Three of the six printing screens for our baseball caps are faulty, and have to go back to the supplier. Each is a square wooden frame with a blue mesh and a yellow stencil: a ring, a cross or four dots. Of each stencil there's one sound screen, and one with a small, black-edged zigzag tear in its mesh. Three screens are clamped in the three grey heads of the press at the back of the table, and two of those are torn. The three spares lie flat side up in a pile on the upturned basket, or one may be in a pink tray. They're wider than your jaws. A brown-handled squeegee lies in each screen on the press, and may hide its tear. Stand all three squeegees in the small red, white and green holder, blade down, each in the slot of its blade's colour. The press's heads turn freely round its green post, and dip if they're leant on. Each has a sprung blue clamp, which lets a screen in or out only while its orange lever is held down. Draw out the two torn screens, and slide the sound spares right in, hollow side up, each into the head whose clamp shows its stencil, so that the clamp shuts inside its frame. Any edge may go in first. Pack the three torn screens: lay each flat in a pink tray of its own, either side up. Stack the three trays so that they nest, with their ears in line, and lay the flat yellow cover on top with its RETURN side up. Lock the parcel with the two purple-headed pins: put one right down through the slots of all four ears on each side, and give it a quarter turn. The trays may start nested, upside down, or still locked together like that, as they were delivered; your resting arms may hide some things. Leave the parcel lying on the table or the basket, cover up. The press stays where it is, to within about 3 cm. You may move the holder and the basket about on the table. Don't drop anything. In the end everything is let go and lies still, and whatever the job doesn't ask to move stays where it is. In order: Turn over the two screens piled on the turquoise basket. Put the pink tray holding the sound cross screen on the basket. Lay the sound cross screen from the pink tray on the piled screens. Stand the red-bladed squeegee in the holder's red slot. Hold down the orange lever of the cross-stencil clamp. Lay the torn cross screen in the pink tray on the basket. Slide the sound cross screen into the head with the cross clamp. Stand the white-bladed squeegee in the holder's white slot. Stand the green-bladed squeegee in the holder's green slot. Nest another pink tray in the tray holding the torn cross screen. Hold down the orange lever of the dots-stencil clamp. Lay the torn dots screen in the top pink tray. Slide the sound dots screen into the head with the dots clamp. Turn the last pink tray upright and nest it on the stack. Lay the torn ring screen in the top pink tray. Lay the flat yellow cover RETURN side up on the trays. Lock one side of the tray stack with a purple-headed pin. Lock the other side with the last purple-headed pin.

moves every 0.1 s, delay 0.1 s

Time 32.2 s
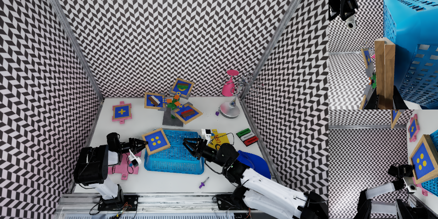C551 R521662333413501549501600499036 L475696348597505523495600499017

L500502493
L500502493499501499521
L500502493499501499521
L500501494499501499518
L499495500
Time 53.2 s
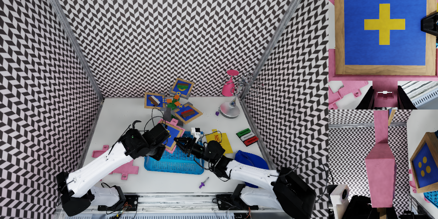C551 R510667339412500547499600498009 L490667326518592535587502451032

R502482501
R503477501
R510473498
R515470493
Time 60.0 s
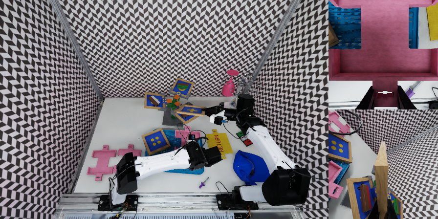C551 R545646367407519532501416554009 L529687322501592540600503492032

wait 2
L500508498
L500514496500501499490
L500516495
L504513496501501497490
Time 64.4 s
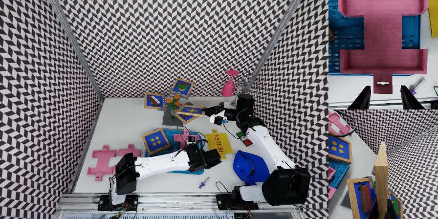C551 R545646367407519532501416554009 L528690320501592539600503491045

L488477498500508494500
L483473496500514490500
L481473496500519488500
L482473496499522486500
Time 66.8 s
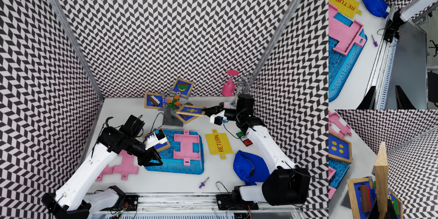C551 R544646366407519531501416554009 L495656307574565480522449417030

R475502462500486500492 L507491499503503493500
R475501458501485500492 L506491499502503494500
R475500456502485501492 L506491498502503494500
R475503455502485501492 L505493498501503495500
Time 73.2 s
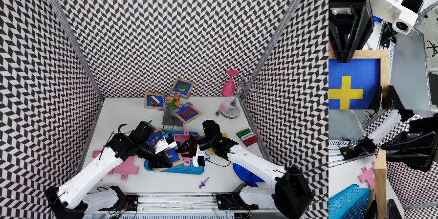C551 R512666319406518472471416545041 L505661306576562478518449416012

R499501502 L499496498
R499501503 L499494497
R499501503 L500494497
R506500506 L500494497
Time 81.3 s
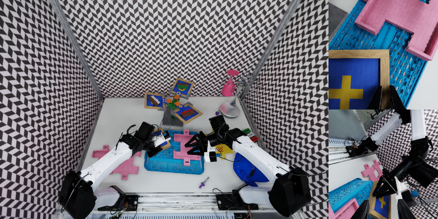C551 R524663323406519472470416545041 L494693338552583522540500408025

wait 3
L499494500
L499488500
L499478501
L499468502
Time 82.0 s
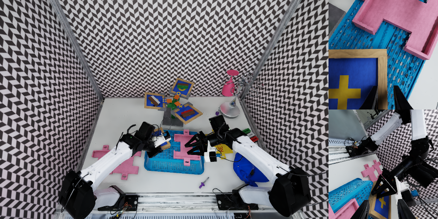C551 R524663323406519472470416545041 L492693337549585520540499408025

L502466504
L505465507505500496500
L507469508505500495500
L508471509505501495500
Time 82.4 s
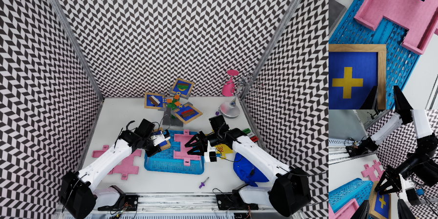C551 R524663323406519472470416545041 L491689336546587518541497409025

L511468514506500494500
L514465518506500493500
L525457529505500490500
L534450538505501487500
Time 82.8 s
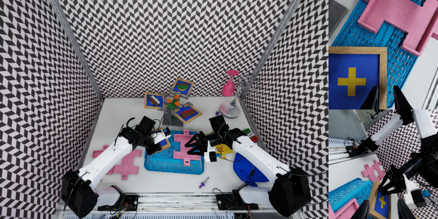C551 R524663323406519472470416545041 L493685339546587518541497409025

L539451541504501485500
L539455538503501484500
L536458535502501484500
L528464526503501486500
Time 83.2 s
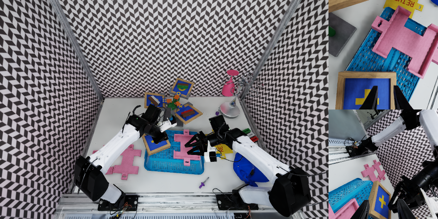C551 R524663323406519472470416545041 L503677351552584517542493409025

L528464527503502486529
L530463529503502486529
L536460537504502484515
L529466528504501486500
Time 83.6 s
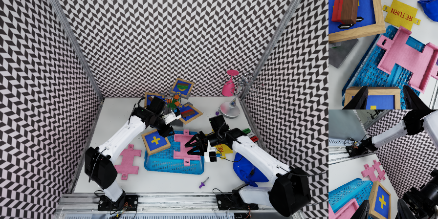C551 R524663323406519472470416545041 L510673360557581516541488410053

L528467526503501486500
L530466529503501485500
L536463537503502484500
L528468528504502486500
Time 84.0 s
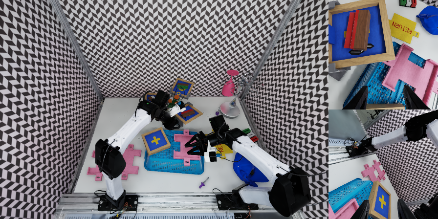C551 R524663323406519472470416545041 L518670368562577515541484410054

L525473525503502487500
L523475522503502487500
L525473526504502486500
L522476524504502487500
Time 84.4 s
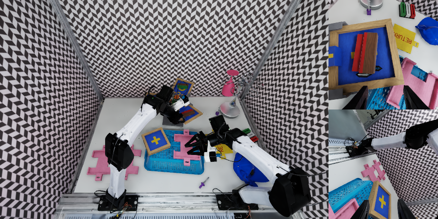C551 R524663323406519472470416545041 L524670375566574513540480411054

L519475520504502488500
L515473515505502489500
L512475513505502490500
L509478511505502490500
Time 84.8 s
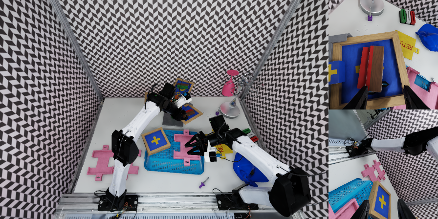C551 R524663323406519472470416545041 L528670379568572513540477411054

L508481512505502490500
L507483513506502491500
L508484514506502491500
L509484514506502491500
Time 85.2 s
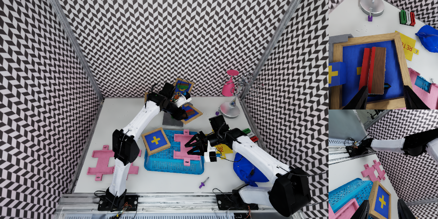C551 R524663323406519472470416545041 L528672380569572512540476412054

L509482513507502491500
L508479511507502490500
L508476510508502490500
L507477509507503491500
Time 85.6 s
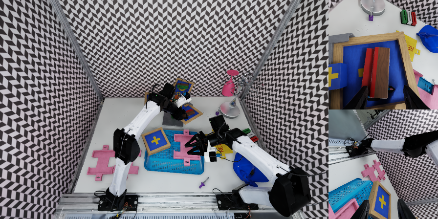C551 R524663323406519472470416545041 L528673381569571512540475412054

L507476508507503491500
L507475508507503491500
L506477507507502492500
L505480506506501494500
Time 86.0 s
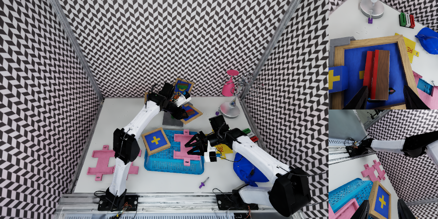C551 R524663323406519472470416545041 L529671382573568512538475411054

L504486503505501496500
L502489501503501498500
L500493500
L499495500
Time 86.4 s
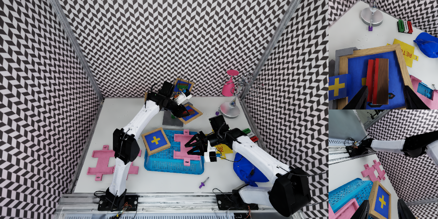C551 R524663323406519472470416545041 L531667384575564514536477410054

L498501499
L498502498
L498503498
L498503498
L498503499
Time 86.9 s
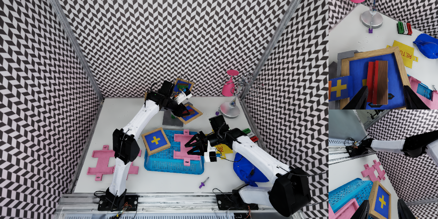C551 R524663323406519472470416545041 L531667384576564514536478409054

L498502499
L499502499
hold
hold
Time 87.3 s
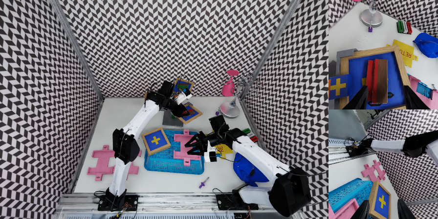C551 R524663323406519472470416545041 L530667383575565514536477410054

hold
L495505505501501500500
L491508510501502499500
L491509510
L496514505
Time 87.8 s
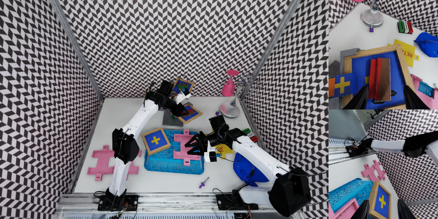C551 R524663323406519472470416545041 L527667386575564515536479409054

L503519499
L507520496499503499500
L508511497501503498500
L509501498504503497500
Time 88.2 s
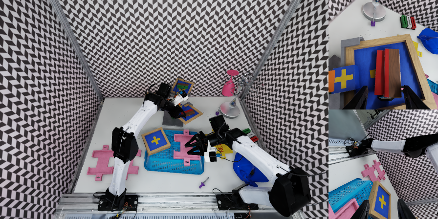C551 R524663323406519472470416545041 L526675385574566512537476410054

L508499498504503496500
L507500497503502497500
L507499496503502497500
L506499496502502497500
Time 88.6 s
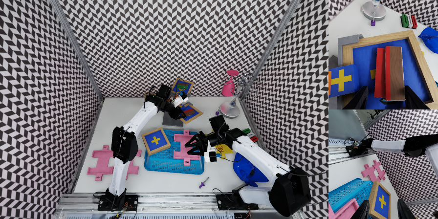C551 R524663323406519472470416545041 L527677386575565513536477409054

L506499496502502498500
L506498496
L505498495
L505498495
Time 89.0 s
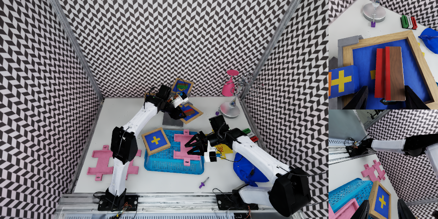C551 R524663323406519472470416545041 L527677386575564514535478409054

L505498495
L505499495
L504499496
L503499497
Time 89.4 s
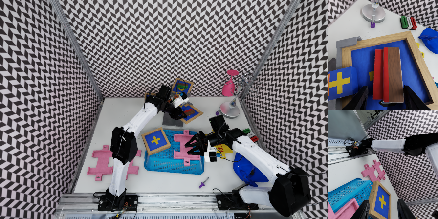C551 R524663323406519472470416545041 L528676385576564514534479408054

L501499498499500500460
L500500498499500500460
L499500499499500500462
L499500499499500500462
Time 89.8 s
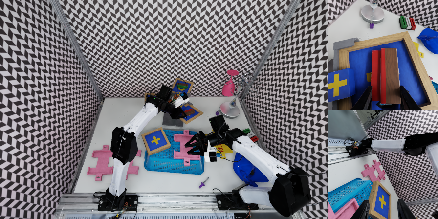C551 R524663323406519472470416545041 L528676385576564513534479408039

L499500499499500500462
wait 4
R503500500500504500500 L498496501
R506500501500507500500 L496492503500499500490
R512500501501513499500 L495486505
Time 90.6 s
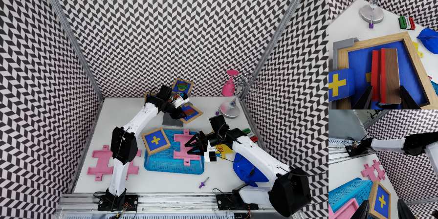C551 R524664323405519474471416546041 L528676384576564512534478409039

R517497502502518499500 L496480507
R520497504502521498500 L500471500500500500490
R520497506502523498500 L502470493498501501490
R518498508501522498500 L503477482495501504490
